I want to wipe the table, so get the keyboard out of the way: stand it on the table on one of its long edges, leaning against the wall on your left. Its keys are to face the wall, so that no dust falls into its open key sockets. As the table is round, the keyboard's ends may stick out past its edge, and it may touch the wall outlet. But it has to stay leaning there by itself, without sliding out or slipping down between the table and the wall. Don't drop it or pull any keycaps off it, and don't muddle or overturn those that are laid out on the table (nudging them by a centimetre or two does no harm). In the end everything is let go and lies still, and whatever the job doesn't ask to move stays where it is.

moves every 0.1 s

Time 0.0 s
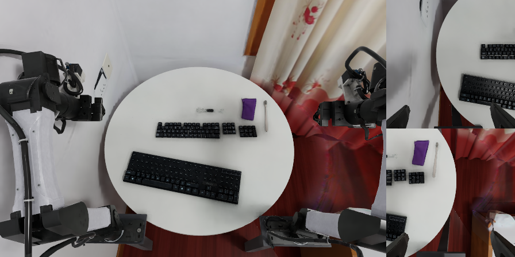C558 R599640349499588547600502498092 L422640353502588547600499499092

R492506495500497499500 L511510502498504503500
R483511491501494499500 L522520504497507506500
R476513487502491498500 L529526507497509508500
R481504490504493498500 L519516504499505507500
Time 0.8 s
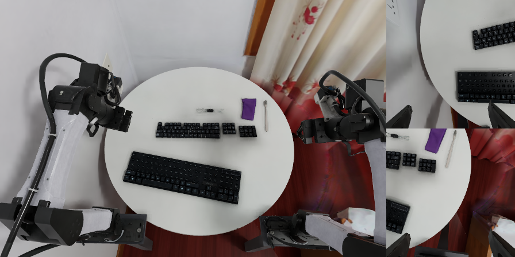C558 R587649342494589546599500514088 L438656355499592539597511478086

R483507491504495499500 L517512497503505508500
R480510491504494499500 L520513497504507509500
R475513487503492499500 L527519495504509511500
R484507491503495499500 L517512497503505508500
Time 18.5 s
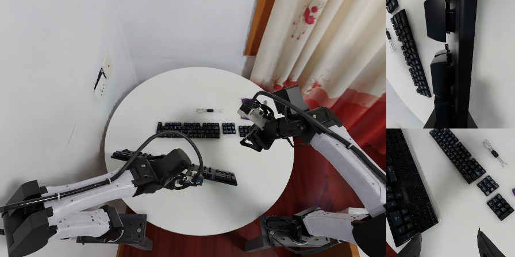C558 R543665348449581528559509580061 L483693332518585550479553418022

R539490524499518495500 L522459517492500491490
R530495517499515495500 L524460516497501490490
R531496516498515495500 L524461516497501489490
R536496516497517496500 L522463515495501491490
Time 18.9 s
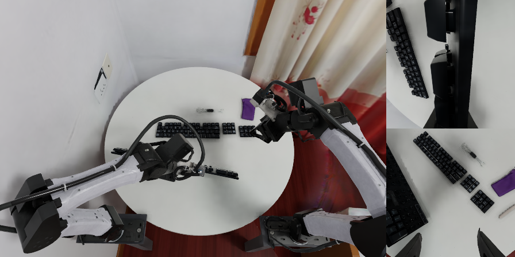C558 R551659354453580537569506572061 L483690334515591539480541411022

R544491520498520496500 L521464518492501492490
R533497514497515496500 L523465516497501490490
R533498512497516496500 L524466516497502490490
R538497511496517497500 L522467516495502491490
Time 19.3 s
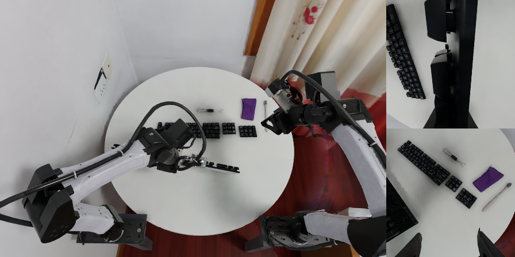C558 R560654358459579546577504564061 L484688337513595527481529406022

R546493513497520497500 L521468519492501492490
R535497510497516497500 L521469516497501491490
R534498508496516497500 L521471512501502490490
R539497506496518498500 L520472507504502490490
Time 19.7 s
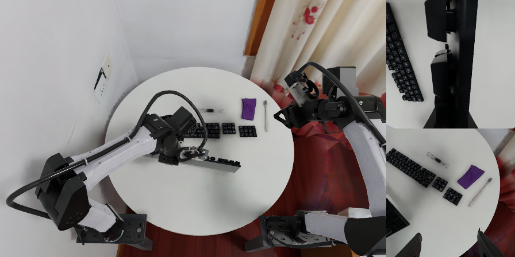C558 R570649361465577553585501553061 L485687340512598518481520404022

R545493508497520498500 L518473507505501490490
R536498506496517498500 L517474508505501491490
R531500503495515498500 L517474508505501491490
R529503502494514499500 L515476507505501492490
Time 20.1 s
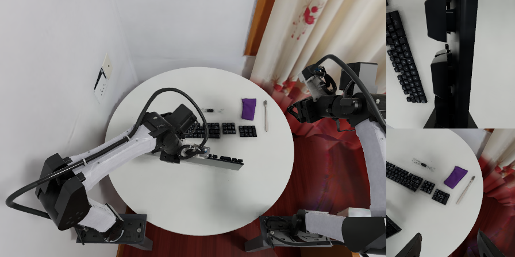C558 R580644363472575560590499543061 L487684341516597520481522404022

R529503502495515499500 L510483504504500494490
R526504502494513499500 L506489502503500496490
R523506501494512499500 L503492501502500497490
R521506502494511499500 L503492502502500498490
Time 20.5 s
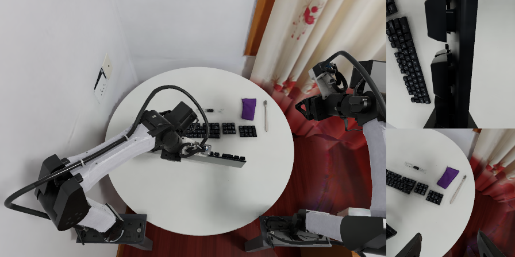C558 R585641363477574563593498537061 L489681341519596521482524405022

R520509501494511499500 L503494502
R520508501494511499500 L501497501
R520509501494511500500
R519507501494510500500
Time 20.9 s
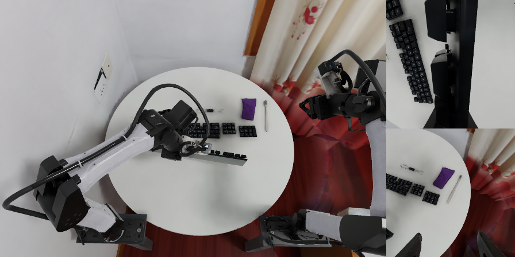C558 R588640364479574564594498533061 L489680342520596522482526405022

R516509501493509500500
R513510501493508500500
R511513501493508500500
R511514501493508500500
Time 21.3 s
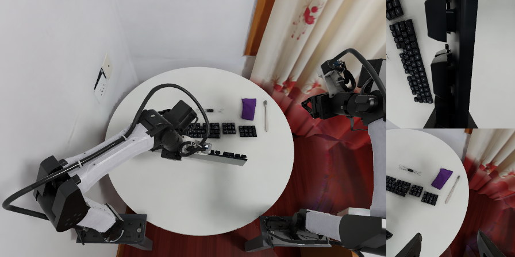C558 R589639363480574565595497532061 L489680342520595522482526405022

R511514501493507500500
R511514501493507500500
R509513501493506500500
R507510502495504500500
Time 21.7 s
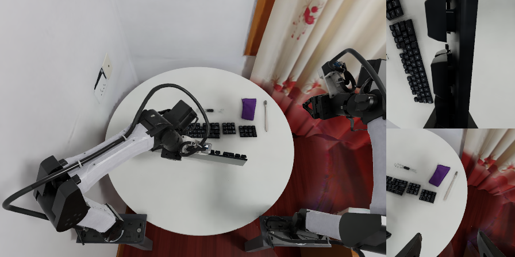C558 R591642363483576562596498528061 L489680342520595522482526405022

R504506502497503500500
R502501501
hold
hold
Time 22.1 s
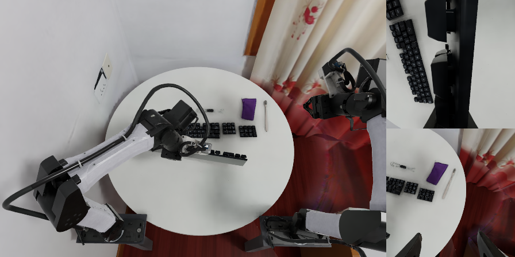C558 R592643364485578561597499525061 L489680342520595522482526405022

hold
L486501507499492500490
L473501514498484500490
L475501513498486500490
L469502513497483501490
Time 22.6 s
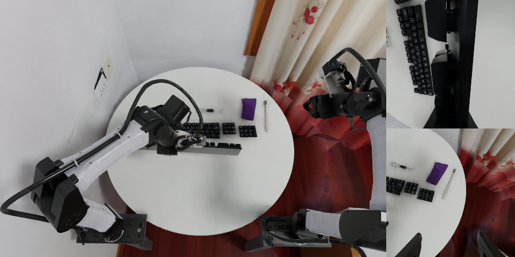C558 R592642364485578561597499525061 L484679346518595525493527404022

L466505512495481501490
L471505508495484501490
L470504509496483501490
L467503510495481500490
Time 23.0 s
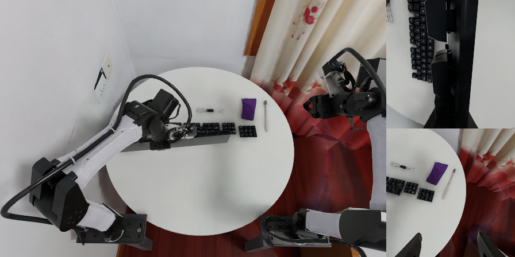C558 R592642364485578561597499525061 L475679351513596526511524404022

L460503515495477500490
L459502517495475500490
L461502517495475499490
L462501519495475499490
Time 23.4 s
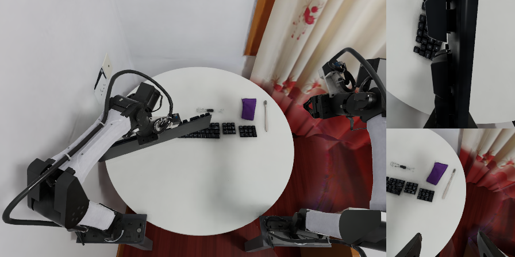C558 R592642364485578561597499525061 L461680356507597525535521409022

L464500522496475499490
L465501523496475499490
L465502521496475499490
L465502520495474498490
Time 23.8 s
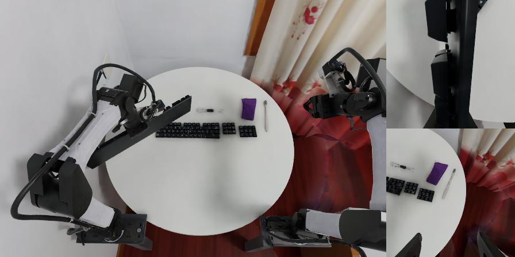C558 R592642364485578561597499525061 L449679363503597524559518421022

L466502520495474498490
L466502520496474498490
L467502519496474498490
L467502518496474498490
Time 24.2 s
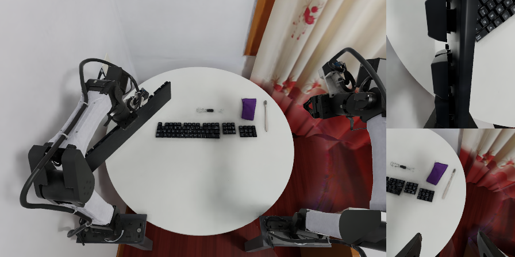C558 R592642364485578561597499525061 L439679368499598522578514439022

L467502518496474498490
L468503517497474497490
L469504516497474498490
L470505514497473498490
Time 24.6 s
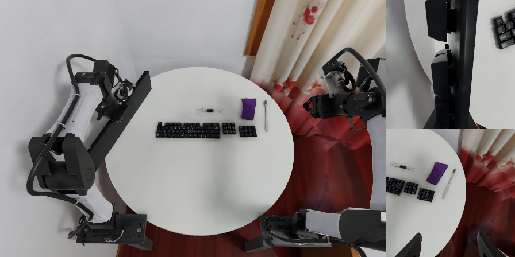C558 R592642364485578561597499525061 L429679374496598520591512461022

L472508513497473499490
L473510512497473499490
L471517513497479500490
L469522514497486500490
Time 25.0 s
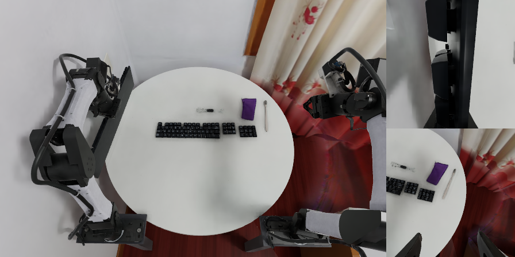C558 R592642364485578561597499525061 L421682378493598518598510483022

L470524514498492501490
L476520512498496501490
L486519507
L493520503
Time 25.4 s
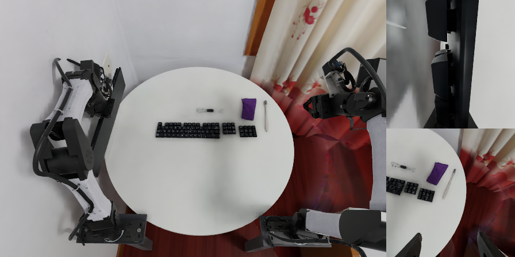C558 R591642364485578561597499525061 L414687381491598518599511490022

L496521501
L497522495495501500490
L497524492494501500490
L497523494494501500490
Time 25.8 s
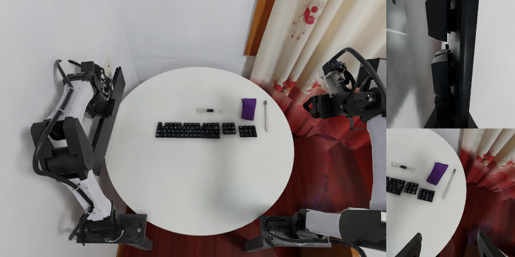C558 R591642364485578561597499525061 L414689383491597520599511490022

L497523494494501500490
L497523493494501500490
L497524493494501500490
L497523493494501500490
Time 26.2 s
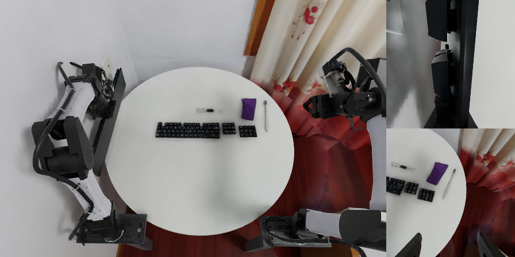C558 R591642364485578561597499525061 L414692383491597520599511490022

L497522493494501500490
L497520493494501500490
L497518493494501500490
L497517493495501500490
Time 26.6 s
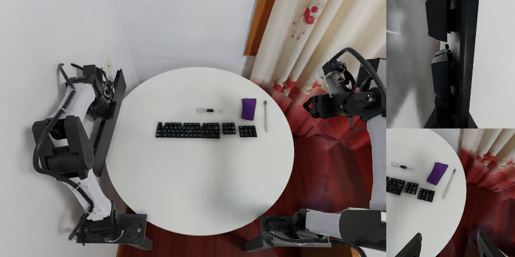C558 R591642364485578561597499525061 L414693383491598520599511490022

L497516493495501500490
L497516493495501500490
L497516493495501500490
L497516493495501500490
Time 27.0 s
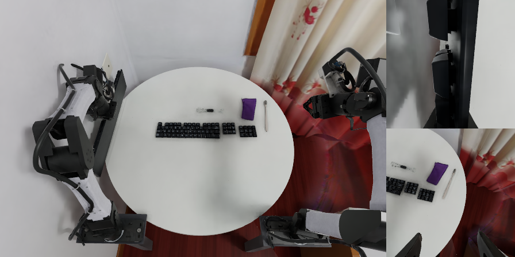C558 R591642364485578561597499525061 L414693383491597521599511490022

L497515492494501500490
L497514492494501500490
L497512492494500501490
L497510492495499501490
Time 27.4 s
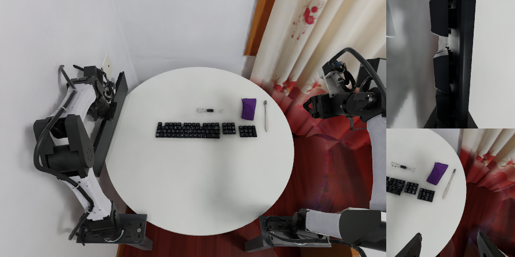C558 R591642364485578561597499525061 L414695383492598520599510488022

L497507493496499501490
L497505493497499501490
L498503494497499501490
L498503494497499501490
L498503494
L498502494
L498502494
L498502494
L498502495
L498502495
L499502495
L499502495
L499502495
L499502495
L499502495
L499502496
L499502496
L499502496
L499502496
L499502496
L499502496
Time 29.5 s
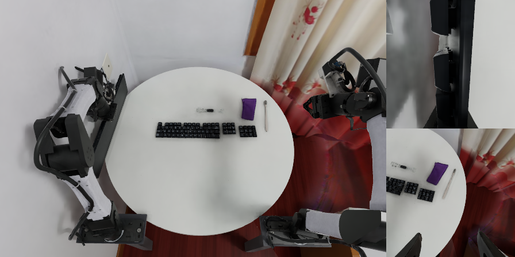C558 R591642364485578561597499525061 L414696383492598519599511488022

L499502496498499500517
L499502496498499500517
L500501498499499500514
L505491516507501499500
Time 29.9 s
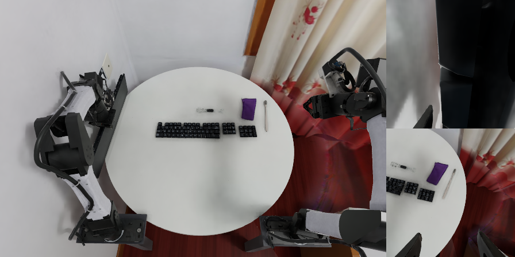C558 R591642364485578561597499525061 L412700377490599509599511489037

L508487518509501498500
L508488515508501498500
L504483513507501505500
L500479510507501511500
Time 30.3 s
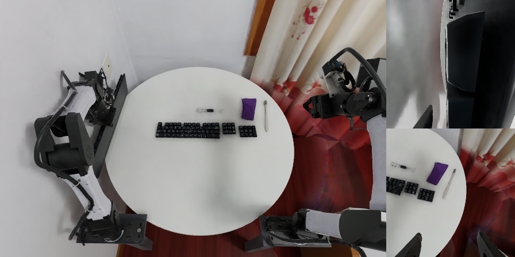C558 R591642364485578561597499525061 L412699379488599512598513488037

L497479508507501517500
L492478507508500522500
L487482503506498521500
L484487498504497519500
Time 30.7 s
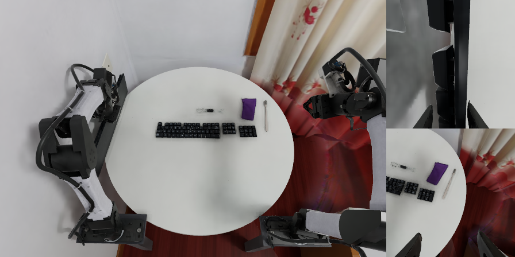C558 R591642364485578561597499525061 L411695382472594518594531487037

L482491496502497513500
L483492496501498509500
L485492497501499505500
L487493498501500504500
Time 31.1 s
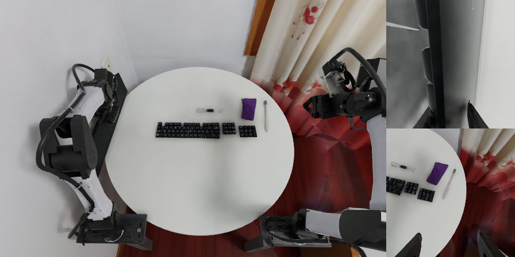C558 R591642364485578561597499525061 L408695382465592518592538488037

L487494498501500503500
L486494498
L488495498
L490495498
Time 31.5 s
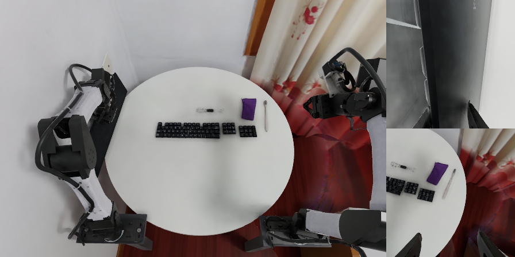C558 R591642364485578561597499525061 L406695383464591518591539488038

L491488498
L492480498
L497462498
L501445500503500502500
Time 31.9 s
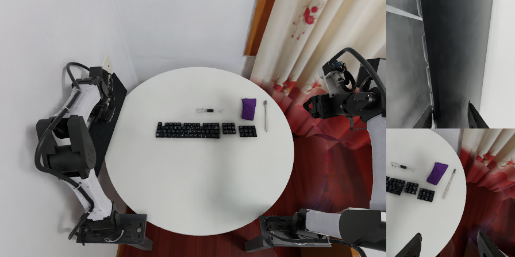C558 R591642364485578561597499525061 L405691381464592515592538487038

L516432503506500502500
L528427502507499502500
L524446504507499501500
L513468505507498501500
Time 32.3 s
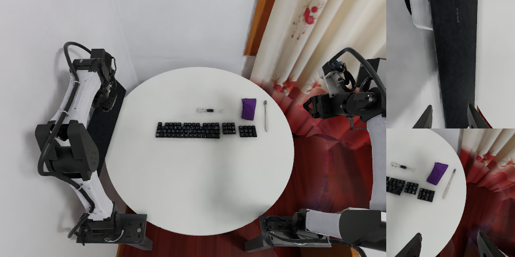C558 R591642364485578561597499525061 L412673382464591518591539486038

L502486501504497501500
L499491498502497501500
L499491499503498501500
L499491499503498501500
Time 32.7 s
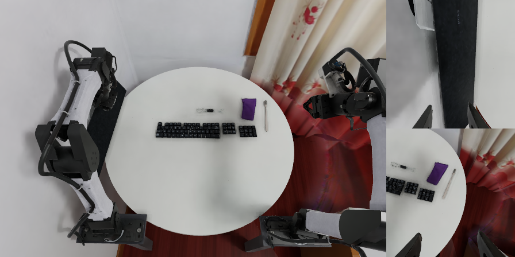C558 R591642364485578561597499525061 L412673382463591518591539487038

L499491500
L499492500
L499493499
L500495499
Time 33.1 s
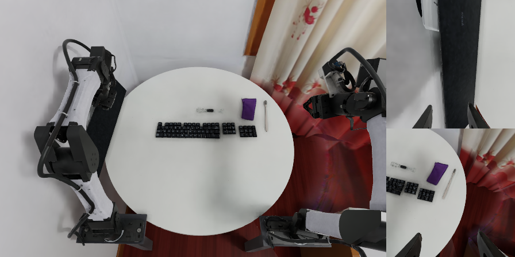C558 R591642364485578561597499525061 L412671382462590519591540489038

hold
hold
hold
hold
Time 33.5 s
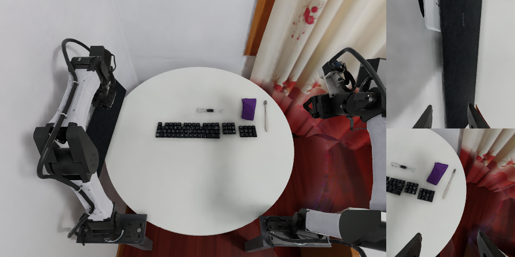C558 R591642364485578561597499525061 L412670382462590520591540490038

hold
hold
hold
hold
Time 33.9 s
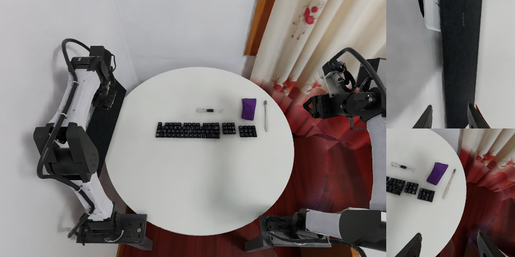C558 R591642364485578561597499525061 L412670382462590520591540490038

hold
hold
hold
hold
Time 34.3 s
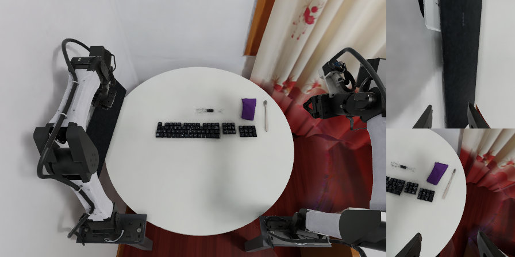C558 R591642364485578561597499525061 L412670381462590520591540490038

done
